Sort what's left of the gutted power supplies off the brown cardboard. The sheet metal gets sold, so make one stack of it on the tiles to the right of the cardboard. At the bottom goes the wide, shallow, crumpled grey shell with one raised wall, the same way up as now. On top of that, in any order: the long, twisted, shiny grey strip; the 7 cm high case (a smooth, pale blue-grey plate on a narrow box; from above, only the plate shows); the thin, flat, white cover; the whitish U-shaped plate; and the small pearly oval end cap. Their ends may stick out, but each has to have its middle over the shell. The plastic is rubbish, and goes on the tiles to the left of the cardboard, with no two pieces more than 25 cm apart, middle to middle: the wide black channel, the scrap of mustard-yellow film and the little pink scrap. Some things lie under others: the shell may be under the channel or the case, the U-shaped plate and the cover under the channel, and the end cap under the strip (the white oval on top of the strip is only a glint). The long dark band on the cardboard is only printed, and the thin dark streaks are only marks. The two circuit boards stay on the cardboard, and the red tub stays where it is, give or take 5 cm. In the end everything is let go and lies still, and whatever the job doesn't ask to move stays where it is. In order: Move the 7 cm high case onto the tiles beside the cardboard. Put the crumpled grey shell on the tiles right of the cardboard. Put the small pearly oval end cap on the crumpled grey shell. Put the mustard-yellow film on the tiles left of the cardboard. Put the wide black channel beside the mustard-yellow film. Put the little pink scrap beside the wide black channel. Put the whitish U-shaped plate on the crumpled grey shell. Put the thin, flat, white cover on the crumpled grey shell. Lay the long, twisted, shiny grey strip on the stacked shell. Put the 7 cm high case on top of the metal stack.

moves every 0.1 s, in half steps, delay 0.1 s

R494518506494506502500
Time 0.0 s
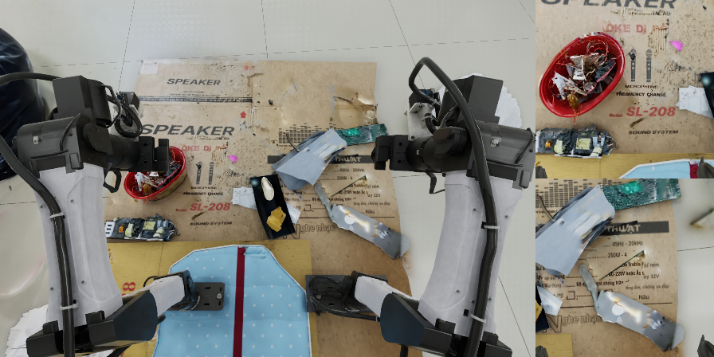C567 R569628320501589545600500498092 L436631319500591541600499501092

R487538511491512503500
R477570532486526507500
R472590551484540508500
R468606569484556510500
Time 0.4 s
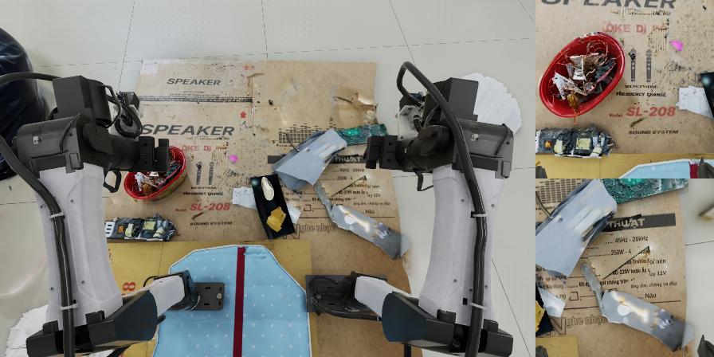C567 R566636323502591540600502492092 L436631319500591541600499501092

R468612582487570511500
R468612588490580514500
R469610590493584515500
R469612590495582515500
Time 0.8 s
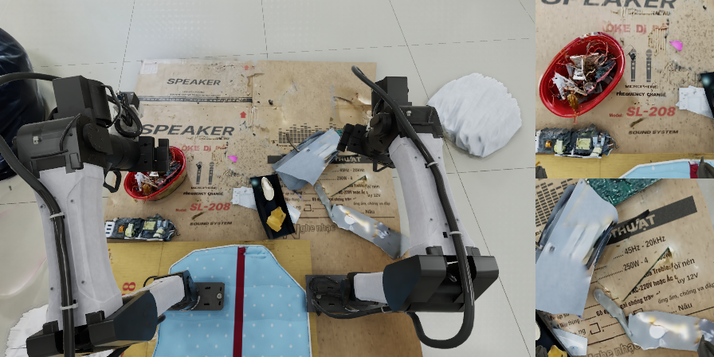C567 R559656338506595532593506463092 L436631319500591541600499501092

R467612591497578514500
R469600586500564513500
R469582586506554511500
R476544581513538508500
